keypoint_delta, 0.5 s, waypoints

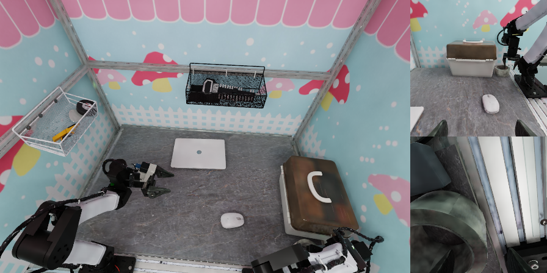R 394 820 96, 3 100 2, -36 2 -93, 55. L -129 644 340, 100 0 -8, -8 -1 -100, 64. Camera 874, 1 74 67, 100 -1 0

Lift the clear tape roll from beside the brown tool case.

R499520501479502461508499535 L500500500500500496500500505
